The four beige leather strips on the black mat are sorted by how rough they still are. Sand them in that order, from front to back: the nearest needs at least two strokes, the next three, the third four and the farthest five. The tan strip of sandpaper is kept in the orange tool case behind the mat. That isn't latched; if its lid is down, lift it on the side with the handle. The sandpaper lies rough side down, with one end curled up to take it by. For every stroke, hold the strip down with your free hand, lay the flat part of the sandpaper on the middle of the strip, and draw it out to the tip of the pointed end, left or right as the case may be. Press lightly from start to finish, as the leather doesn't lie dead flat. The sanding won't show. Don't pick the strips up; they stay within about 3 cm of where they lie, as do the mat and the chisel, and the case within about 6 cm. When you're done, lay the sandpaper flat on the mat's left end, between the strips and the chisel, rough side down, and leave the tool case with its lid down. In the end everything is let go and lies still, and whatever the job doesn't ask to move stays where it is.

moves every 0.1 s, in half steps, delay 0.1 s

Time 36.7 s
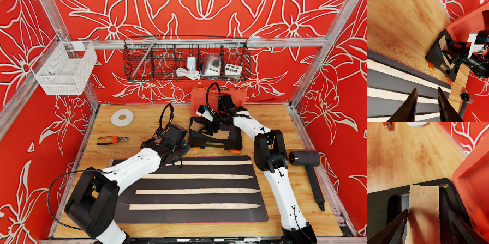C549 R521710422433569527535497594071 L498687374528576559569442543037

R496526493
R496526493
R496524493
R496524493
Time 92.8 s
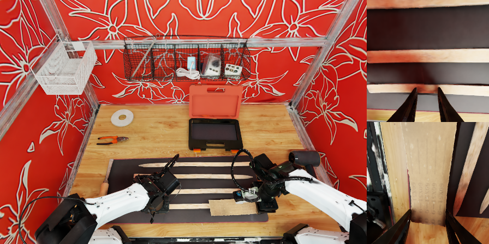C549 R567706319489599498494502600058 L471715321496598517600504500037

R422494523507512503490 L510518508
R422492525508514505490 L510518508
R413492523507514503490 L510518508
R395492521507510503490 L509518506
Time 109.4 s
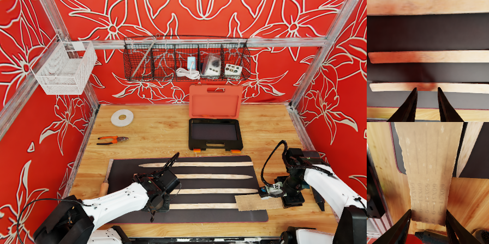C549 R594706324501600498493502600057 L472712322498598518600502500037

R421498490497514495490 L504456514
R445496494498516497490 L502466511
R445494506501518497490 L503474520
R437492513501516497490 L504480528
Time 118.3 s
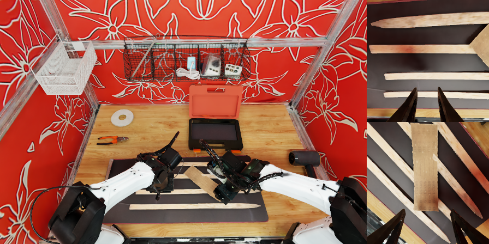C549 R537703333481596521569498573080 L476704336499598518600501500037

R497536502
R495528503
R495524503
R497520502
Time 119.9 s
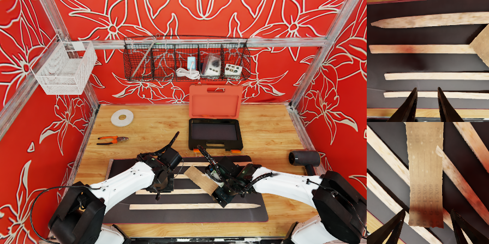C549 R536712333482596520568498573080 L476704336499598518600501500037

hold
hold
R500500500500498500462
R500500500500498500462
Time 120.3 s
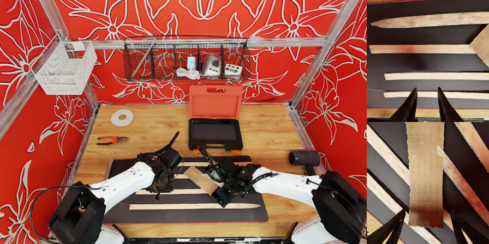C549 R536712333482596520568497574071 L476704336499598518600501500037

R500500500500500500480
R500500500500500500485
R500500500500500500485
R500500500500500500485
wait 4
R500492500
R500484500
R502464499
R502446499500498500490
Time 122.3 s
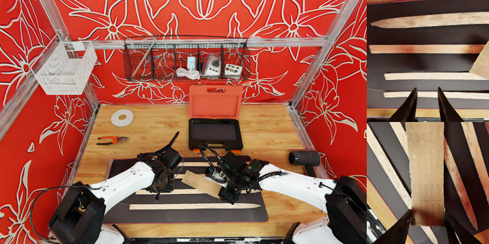C549 R538706331479597515545496589058 L476704336499598518600501500037

R468494525500448507490
R468490525501452509490
R471490518500460507490
R476490515500466507490
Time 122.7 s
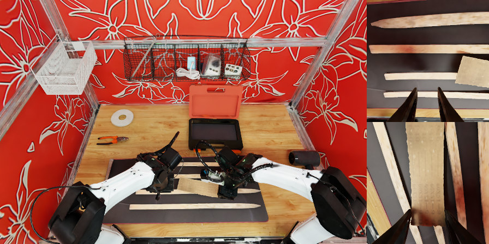C549 R535707335476597509523497597058 L476704336499598518600501500037

R478490514499470506490
R481490514497472507490
R483490511497478507490
R485490510497480507490
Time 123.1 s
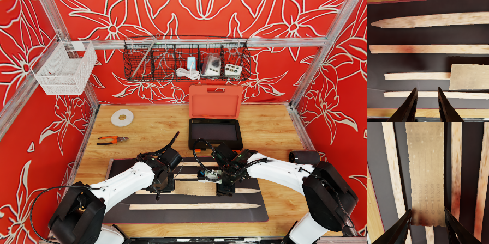C549 R533708337474596506508496600058 L476704336499598518600501500037

R487490506496482505490
R487488506496488505490
R492488503496492505490
R496488500496496505490
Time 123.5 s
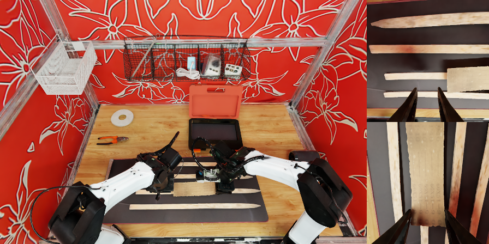C549 R531708339474596504500496600058 L476704336499598518600501500037

R496490500496498505490
R494490501
R494490501
R496494500
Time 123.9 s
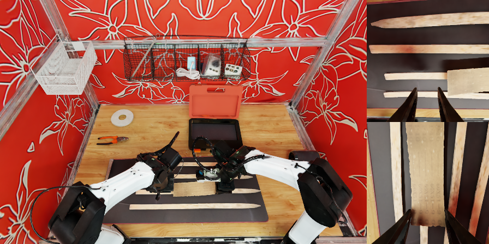C549 R531707339472596503499497600058 L476704336499598518600501500037

hold
hold
hold
hold
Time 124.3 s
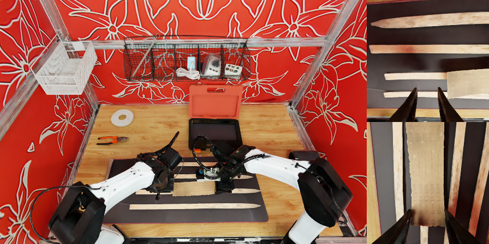C549 R531707339471596502499498600058 L476704336499598518600501500037

hold
L500508500
R500502500 L501516502
R498504501500504500490 L501536502
R498506501 L502552499
R498508501500506500490 L498560497
R498508501500506500490 L500556500
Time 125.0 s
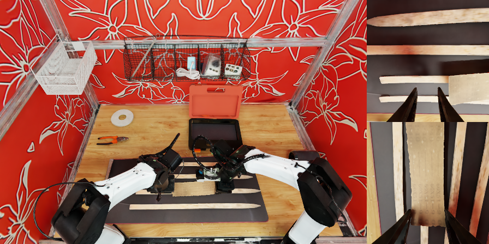C549 R531707338472596501499498600058 L476708336498598518600502500037

R498508501500508500490 L502546503
R500508500500506500490 L504542502
R502516499 L501532502
R503522498 L500526500
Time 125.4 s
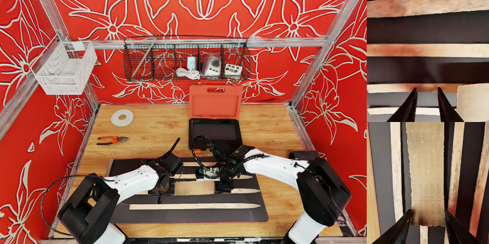C549 R530707339471596502500498600058 L476715337498598518600502500037

R508528495 L500520500
R513530494 L500520500
R521526496 L500520500
R527522498 L500518500
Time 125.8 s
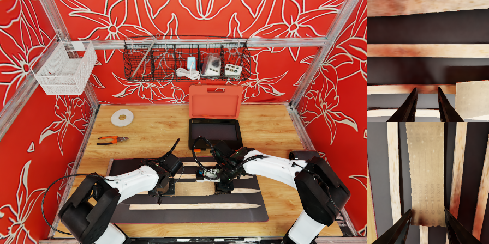C549 R531710339471596502501498600058 L476715337498598518600502500037

R537516496 L500518500
R543510494 L500518500
R554502492502500499490 L500520500
R567500491 L500520500
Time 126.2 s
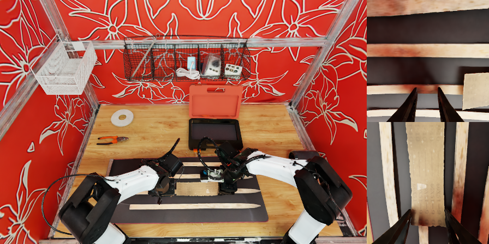C549 R536712339471596501503500600058 L476715337498598518600502500037

R574500490 L500518500
R576500486503496498490 L500518500
R575500484502494499490 L500520500
R574502482501494502490 L500518500
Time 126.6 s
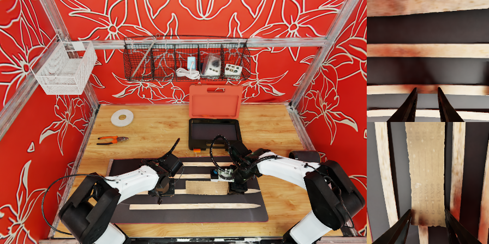C549 R546712340471596503505499600058 L476715337498598518600502500037

R571504482501492502490 L500518500
R571506482500492504490 L500518500
R568506481499492503490 L500518500
R568504481499492503490 L500518500
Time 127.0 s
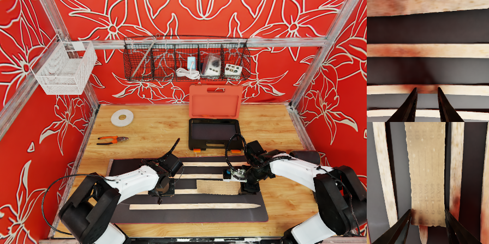C549 R558713340469595504507498600058 L476715337498598518600502500037

R566504480500490500490 L500518500
R564502479500490500490 L500518500
R563502477499490498490 L500518500
R563502477499490498490 L500518500
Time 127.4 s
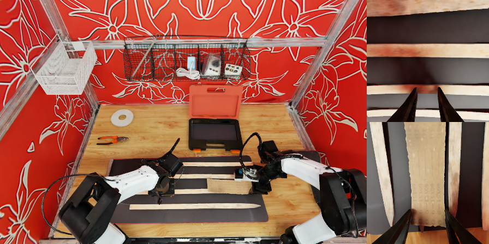C549 R569714341468595504507498600058 L476715337498598518600502500037

R562504475497490499490 L500518500
R562504475497490499490 L500518500
R561504474497490499490 L500518500
R560504475496490500490 L500520500
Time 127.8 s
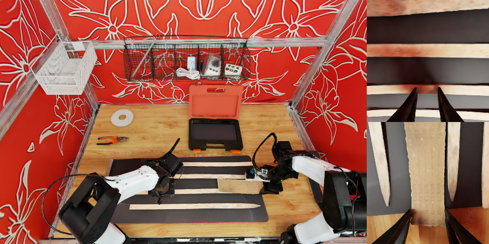C549 R581714341469595506507496600058 L476715337498598518600502500037

R558504476496490500490 L500518500
R559506477494490499490 L500518500
R559504482494490499490 L500518500
R562504483493490497490 L499520498
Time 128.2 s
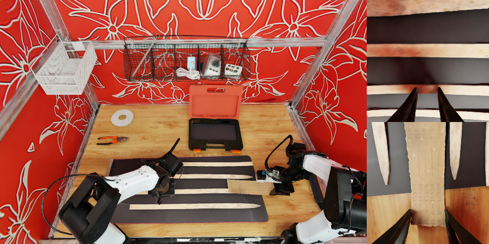C549 R591714340468594506507496600058 L476715337498598518600502500037

R562502483493490497490 L499518498
R563502480493490497490 L500518500
R562502478493492497490 L500518500
R560502475492494498490 L500518500
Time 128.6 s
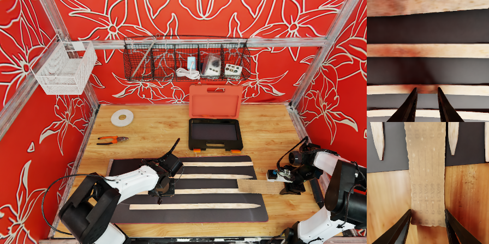C549 R602714341468595507506495600058 L476715337498598518600502500037

R550498471492500498490 L500518500
R538494467491506501490 L500518500
R518478468491504501490 L500518500
R502464473491500501490 L500518500
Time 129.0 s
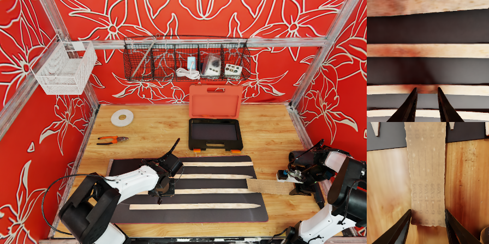C549 R611714340469595508510494599058 L476715337498598518600502500037

R492454479491496501490 L499518498
R487446480493494500490 L499518498
R466458479492494498490 L500518500
R443474477492494498490 L500518500
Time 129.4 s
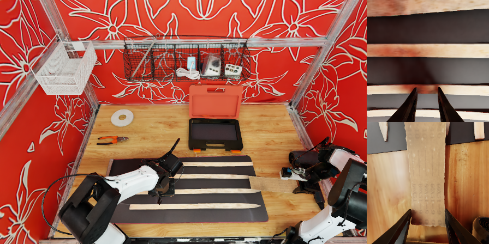C549 R612708341469595508510494599058 L476715337498598518600502500037

R417486476489494497490 L498518501
R405494472487496498490 L500518500
R403496473489500497490 L500518500
R434498477491504496490 L500518500
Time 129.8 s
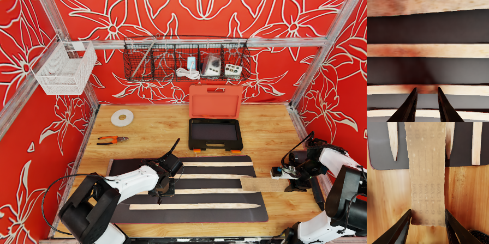C549 R600706340469595505502495600058 L476715337498598518600502500037

R437498483492508495490 L500518500
R430500487495508496490 L499518498
R415500485494504494490 L499518498
R437500485495506496490 L500518500
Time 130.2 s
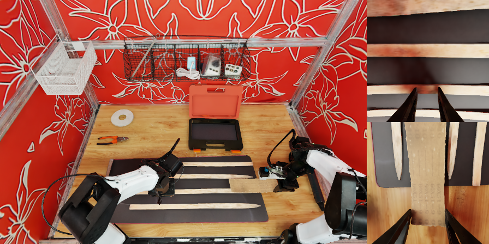C549 R588705340470595503499497600058 L476715337498598518600502500037

R440500488497510495490 L500518500
R436502488497512495490 L500518500
R417500488497508495490 L500518500
R442500489497510495490 L500518500
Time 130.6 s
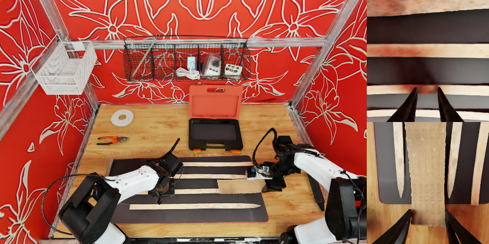C549 R576705339470595501498498600058 L476715337498598518600502500037

R444500493499514494490 L500518500
R439500496500514493490 L499518498
R421498498500510493490 L499518498
R442498501501510494490 L500518500
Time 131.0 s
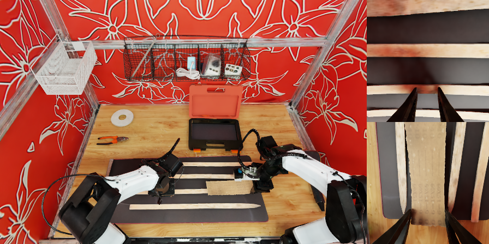C549 R564705338471596500498499600058 L476715337498598518600502500037

R443498507501512494490 L498518501
R436500507501512494490 L499518498
R419500506503510493490 L500518500
R438500506503510493490 L499518498
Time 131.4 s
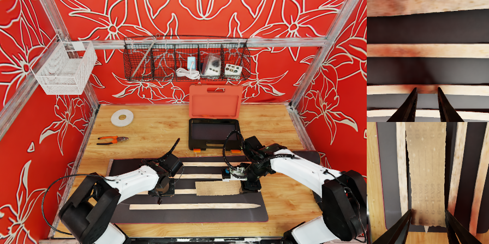C549 R553705338472596500498500600058 L476715337498598518600502500037

R444504509502512496490 L500518500
R449508508502512496490 L499518498
R444510509502510496490 L500518500
R447508505503508498490 L500518500
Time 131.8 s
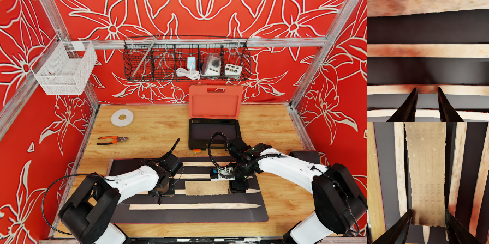C549 R543705338474596500499500600058 L476715337498598518600502500037

R456504509505508497490 L499518498
R473502510505508497490 L500518500
R476502508505506497490 L500518500
R480504505503506498490 L500518500
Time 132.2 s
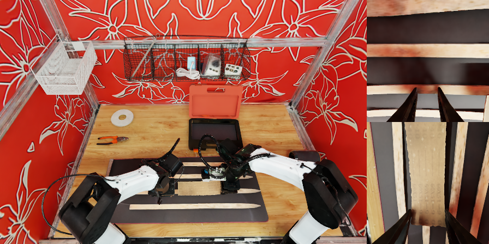C549 R536706338474597500501500600058 L476715337498598518600502500037

R479504504 L499518498
R478504507 L499518498
R478504507 L499518498
R477504505506502499490 L500518500
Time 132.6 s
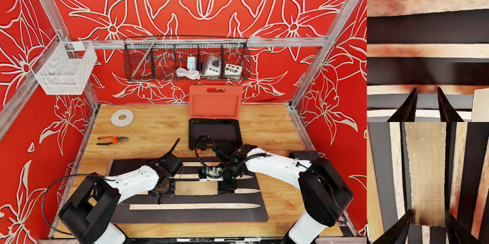C549 R534707338474597500501501600058 L476715337498598518600502500037

R480504503 L500518500
R488502503 L499518498
R492500505 L499518498
R494500506 L499518498
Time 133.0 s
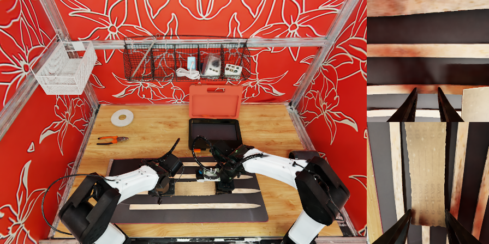C549 R532708338474597500501500600058 L476715337498598518600502500037

R494500506 L500518500
R496500505 L499518498
R496500505 L498518501
R498500504 L497518499
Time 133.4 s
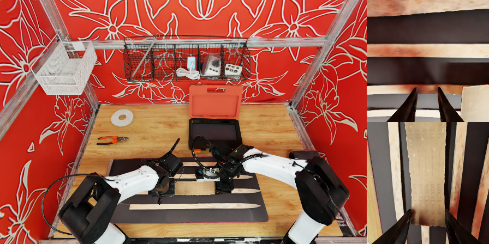C549 R531708339474597501502499600058 L476715337498598518600502500037

L500518500
L499518498
L499518498
L499518498
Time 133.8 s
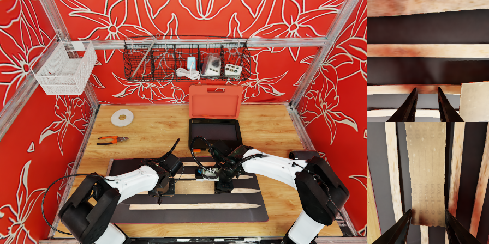C549 R531708339475597503502498600058 L476715337498598518600502500037

L499518498
L499518498
R500508496498498497490 L499518498
R500516493500498493490 L499518498
R504520495500498493490 L500518500
R511522498 L499518498
R522520501 L499518498
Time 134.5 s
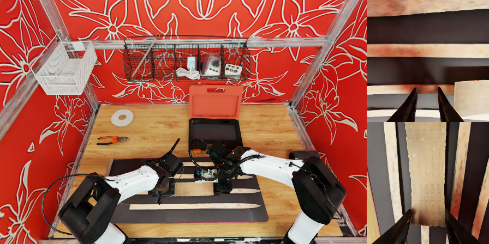C549 R530709339477597503501497600058 L476715337498598518600502500037

R531522497 L499518498
R543518494 L499518498
R554510497 L499518498
R564502498 L499518498
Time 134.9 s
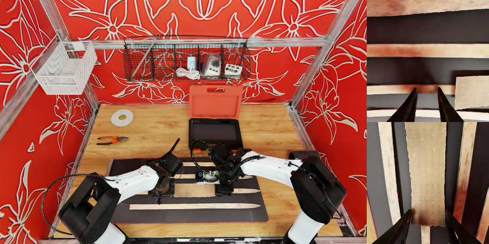C549 R533712338477597502502498600058 L476715337498598518600502500037

R578500494 L499518498
R584500490 L499518498
R581500487 L499518498
R582502484500494500490 L499518498
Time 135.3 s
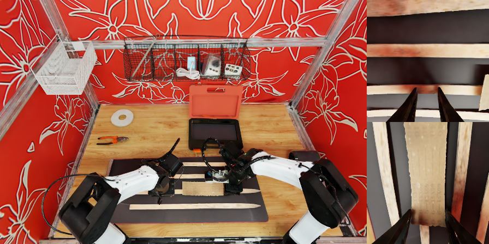C549 R543712339477597503504497600058 L476715337498598518600502500037

R581502483498492501490 L500518500
R579504484498492504490 L499518498
R575504484498492504490 L500518500
R573506481496490505490 L500518500
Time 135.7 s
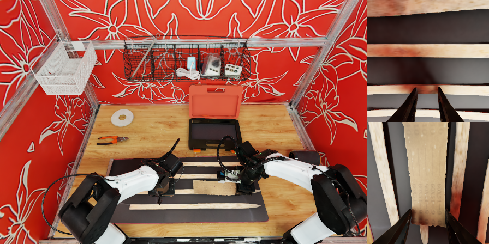C549 R554713340476597505505497600058 L476715337498598518600502500037

R572504479496490505490 L497518499
R572504479495490503490 L499518498
R571504477497490502490 L499518498
R567502475497488502490 L499518498
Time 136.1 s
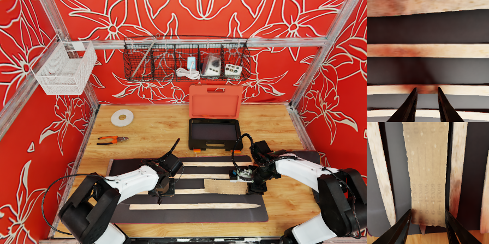C549 R566713341475597505506497600058 L476715337498598518600502500037

R567502475497488502490 L499518498
R567502475496488500490 L499518498
R566504473496490500490 L500518500
R565504471496490500490 L499518498
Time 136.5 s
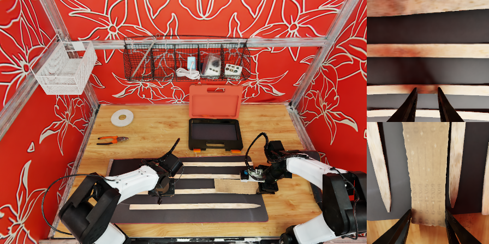C549 R577714341475597505506496600057 L476715337498598518600502500037

R566504470494490501490 L499518498
R566504470494488501490 L499518498
R564504470493488500490 L499518498
R561504474493488500490 L499518498
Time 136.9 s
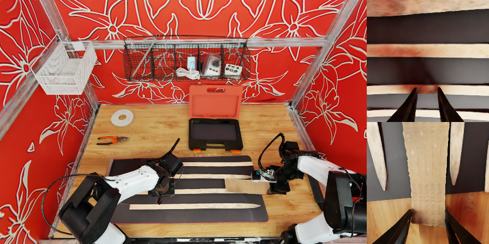C549 R588714341475597506506495600057 L476715337498598518600502500037

R562504478494490501490 L499518498
R566502480494490501490 L497518499
R563502480494490501490 L499518498
R560500479494488501490 L499518498
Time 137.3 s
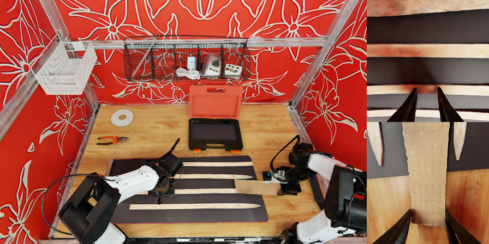C549 R599715340476597506506495600057 L476715337498598518600502500037

R559498477492490503490 L499518498
R550494474492494503490 L500518500
R540490473492498505490 L499518498
R517476471492496505490 L499518498
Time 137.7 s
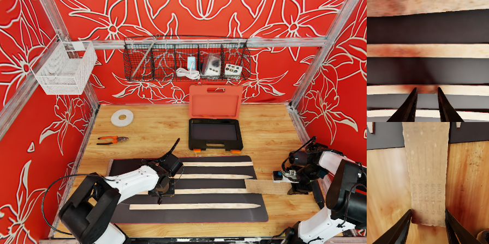C549 R610714341477597507506494600057 L476715337498598518600502500037

R504464472492496505490 L499518498
R490456473490494506490 L499518498
R486450473492494505490 L499518498
R465460474493494504490 L499518498
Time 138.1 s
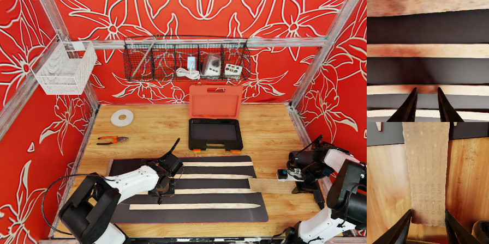C549 R612710341476597506505495600057 L476715337498598518600502500037

R444472474492494503490 L499518498
R417484472492494503490 L499518498
R404492468490500504490 L497518499
R403496466489504502490 L497518499
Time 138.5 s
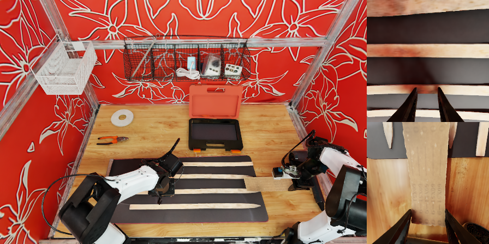C549 R604706341477597506499494600057 L476715337498598518600502500037

R435496475491508501490 L499518498
R435496479494510501490 L499518498
R432498481493510500490 L499518498
R415498480494508499490 L499518498
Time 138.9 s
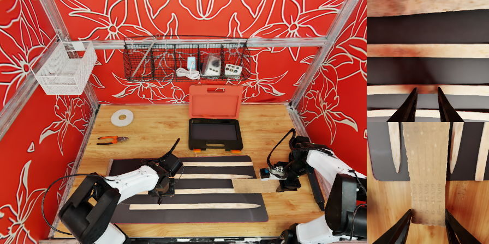C549 R592705340477597503498496600057 L476715337498598518600502500037

R437498483496508500490 L499518498
R442498482496512500490 L499518498
R438498484494512499490 L499518498
R419498484496508498490 L499518498
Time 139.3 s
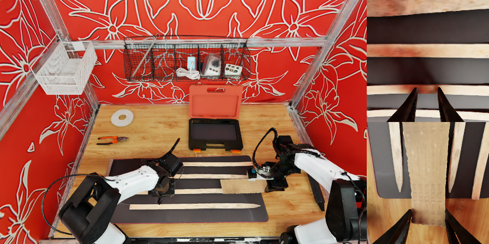C549 R580705340478597503498497600057 L476715337498598518600502500037

R439498486497508499490 L499518498
R444498493497512499490 L499518498
R439498496499512498490 L499518498
R422496496498510497490 L499518498
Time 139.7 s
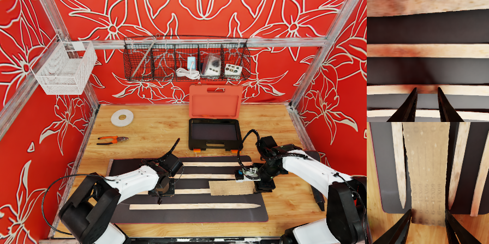C549 R568705338478598502497498600057 L476715337498598518600502500037

R441496499499510498490 L499518498
R444498504499512498490 L499518498
R438498503498510497490 L499518498
R421498502498508497490 L499518498
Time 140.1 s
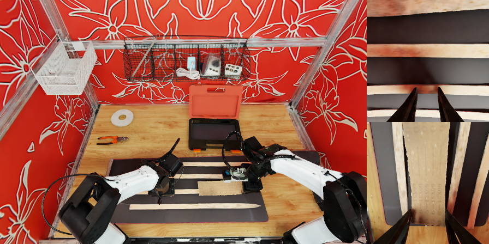C549 R556705338479598502498498600057 L476715337498598518600502500037

R440498502499508498490 L499518498
R447504502499510498490 L499518498
R452506502499510498490 L499518498
R446508503499508498490 L499518498
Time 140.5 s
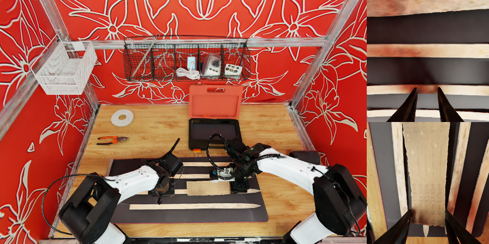C549 R545705338480598502499498600057 L476715337498598518600502500037

R450506503 L499518498
R461504505500506500490 L499518498
R477504505 L499518498
R480504503 L499518498
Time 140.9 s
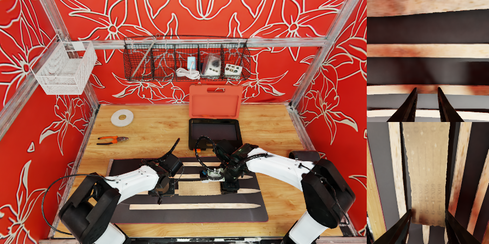C549 R537706338481598502500498600057 L476715337498598518600502500037

R485504502 L497518499
R480504503 L497518499
R480504503 L499518498
R483504503 L499518498
